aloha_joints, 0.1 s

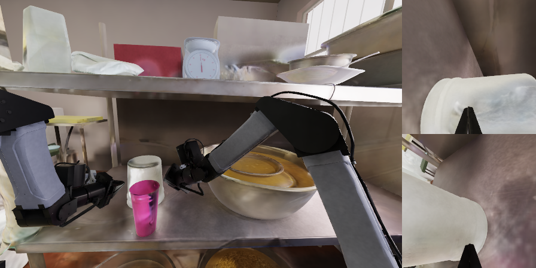R joints 46 116 70 16 6 50, 398 82 92, 66 55 -51, 14 -76 -63, 0. L joints 3 102 21 68 24 -68, 396 271 85, 91 -35 -23, 10 -35 93, 0. Camera -140 -6 391, 98 -5 -19, -5 -100 3
[0.061, 1.787, 0.367, 1.184, 0.415, -1.189, 0.00, 0.796, 2.033, 1.227, 0.282, 0.097, 0.865, 0.00]

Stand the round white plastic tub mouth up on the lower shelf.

[0.067, 1.787, 0.388, 1.224, 0.423, -1.197, 0.00, 0.789, 2.049, 1.254, 0.324, 0.074, 0.870, 0.00]
